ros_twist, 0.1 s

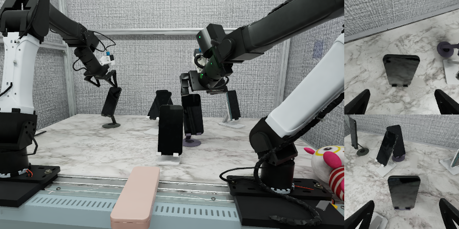R 274 -138 194, 80 30 -51, 36 -93 1, 98. L 491 264 196, 57 -25 -78, -38 -92 2, 98. Camera -438 -124 276, 97 10 -22, 10 -100 0

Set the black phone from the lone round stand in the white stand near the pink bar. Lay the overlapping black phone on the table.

right_twist: {linear: {x: 0.022, y: 0.013, z: 0.001}, angular: {x: 0.07, y: -0.08, z: 0.02}}
right_gripper: {position: 0.098}
left_twist: {linear: {x: 0.028, y: -0.007, z: -0.010}, angular: {x: 0.00, y: -0.06, z: 0.01}}
left_gripper: {position: 0.098}
